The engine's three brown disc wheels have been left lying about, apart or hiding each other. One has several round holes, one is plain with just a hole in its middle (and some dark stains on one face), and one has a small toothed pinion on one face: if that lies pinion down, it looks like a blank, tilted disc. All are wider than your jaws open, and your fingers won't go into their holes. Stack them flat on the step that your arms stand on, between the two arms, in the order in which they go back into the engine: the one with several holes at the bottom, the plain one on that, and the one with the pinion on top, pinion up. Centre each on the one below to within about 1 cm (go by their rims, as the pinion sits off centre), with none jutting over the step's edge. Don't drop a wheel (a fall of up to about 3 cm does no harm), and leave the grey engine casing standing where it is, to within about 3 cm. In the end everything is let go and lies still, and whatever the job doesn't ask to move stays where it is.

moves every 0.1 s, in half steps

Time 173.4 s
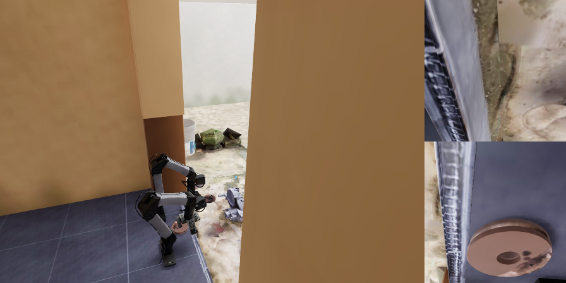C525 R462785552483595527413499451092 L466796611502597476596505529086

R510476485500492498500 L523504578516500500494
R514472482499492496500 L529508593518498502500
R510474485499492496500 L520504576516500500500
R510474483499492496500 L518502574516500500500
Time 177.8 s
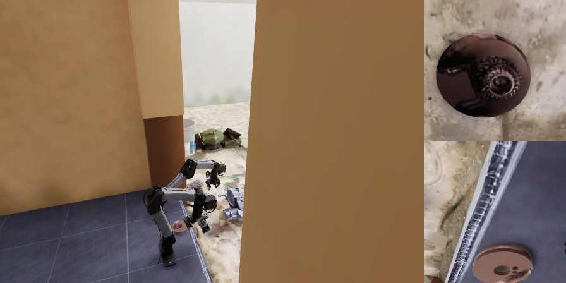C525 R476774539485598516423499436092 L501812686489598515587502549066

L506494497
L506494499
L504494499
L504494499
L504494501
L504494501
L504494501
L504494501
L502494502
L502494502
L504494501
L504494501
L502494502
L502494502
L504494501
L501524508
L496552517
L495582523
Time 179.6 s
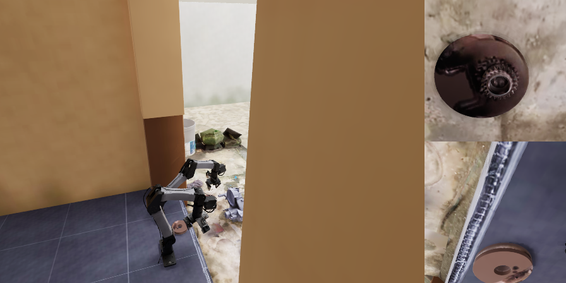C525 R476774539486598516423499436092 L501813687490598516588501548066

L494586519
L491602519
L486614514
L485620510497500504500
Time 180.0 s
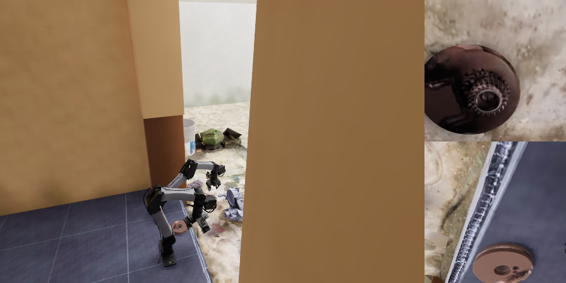C525 R476774539486598516423499436092 L501818690492598517587498548066

L483614506495500505500
L487596506
L488586504
L488582500
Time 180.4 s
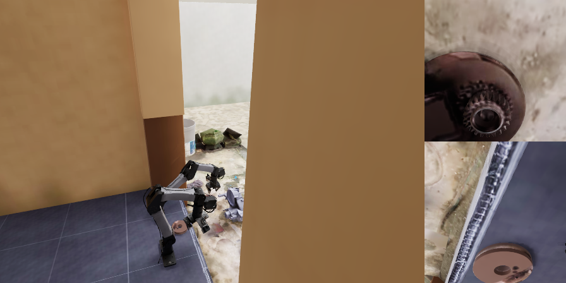C525 R476774539486598516423499436092 L501824691493598517587498549066

L488584498
L485586494495500505500
L483588492495500507500
L483588492495500507500
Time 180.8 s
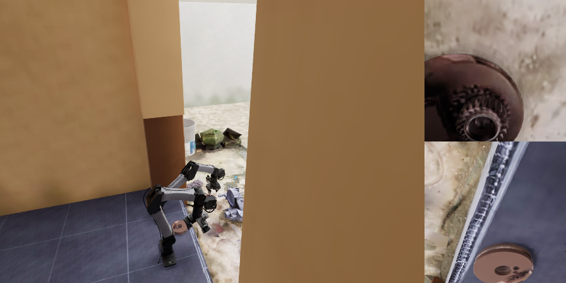C525 R476774539486598516423500436092 L502827692493598518587497549066

L483582492495500507500
L483576492495500507500
L483570492495500507500
L483566494495500505500
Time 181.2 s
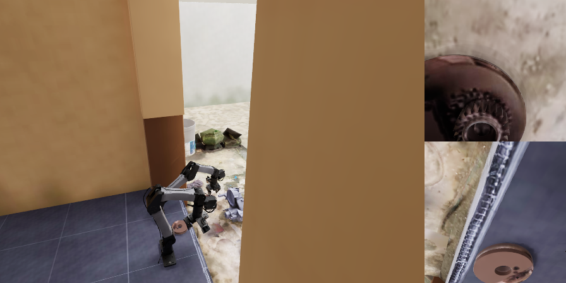C525 R477774539486598516423500436092 L502829692493598518587498549066

L483566492495500505500
L483564492495500505500
L483558492495500507500
L487538496
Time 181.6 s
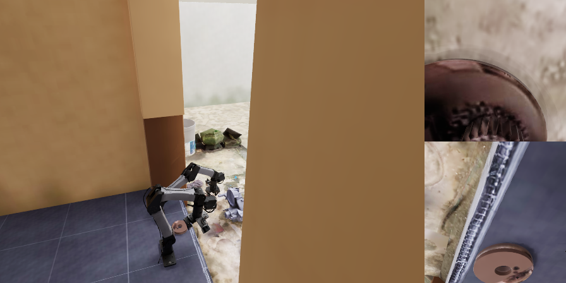C525 R477774539486598516423500436092 L499836690490598515587501549066

L496512501
L503496504
L503496504
L503496504502500498460
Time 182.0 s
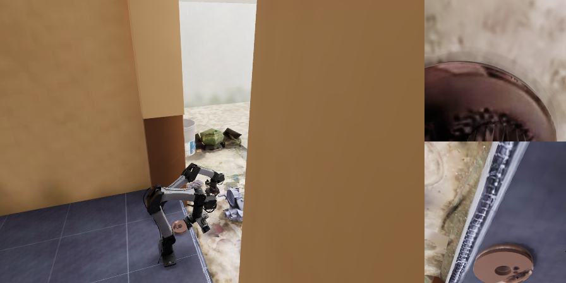C525 R477774539486598516423500436092 L499837690490598515587501548056

L500496502502500498460
L498496500500500500460
L498496498500500500460
L498496500500500500460
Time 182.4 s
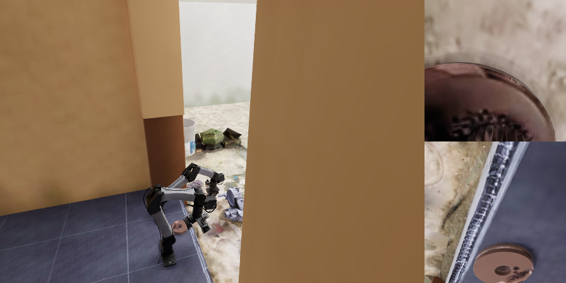C525 R477774539486598516423500436092 L499838691490598515588501548042

L500496500500500500460
L498480500
L500462500
L500440500
L500416500
L500418500
L500418500
L500418500
L500418500
L500420502
L507424507
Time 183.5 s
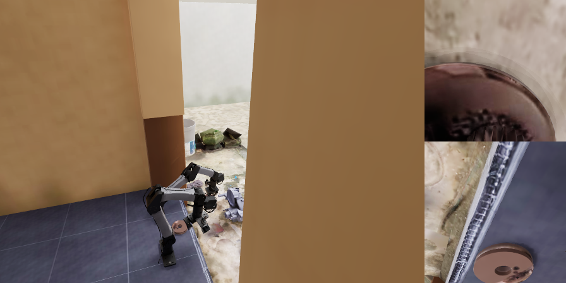C525 R477774539486598516423500436092 L497835689488598512587505548042

L514434514507500495490
L514452514507500493490
L510476511505500495490
hold
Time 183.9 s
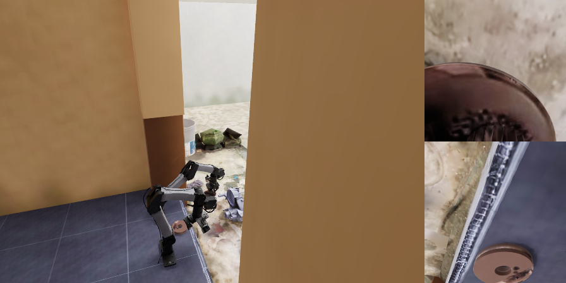C525 R477774539486598516423500436092 L500825691491598516587500549042

L496514499
L496516499
L496516499
L491494481498516502490
L485472466498532502490
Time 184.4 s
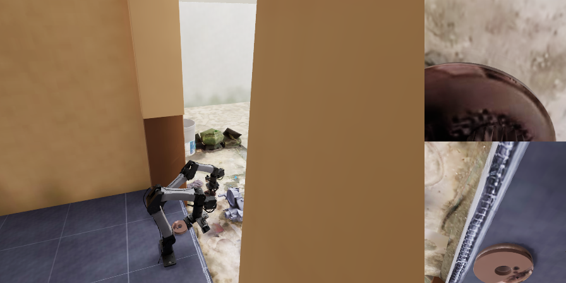C525 R477774539486598516423500436092 L498826689490598515589502546042

L483450452500546502490
L498422454503552496490
L517408461508556487490
L527412458508560485490
